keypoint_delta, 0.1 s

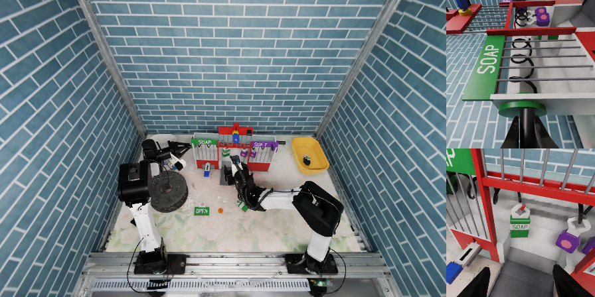R 52 745 520, -25 24 94, 96 -8 28, 68. L -172 715 612, 92 0 40, 0 100 0, 16. Camera 893, 1 77 64, 100 -1 0

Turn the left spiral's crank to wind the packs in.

R520498477492566461492557484 L496459513509491479509501476
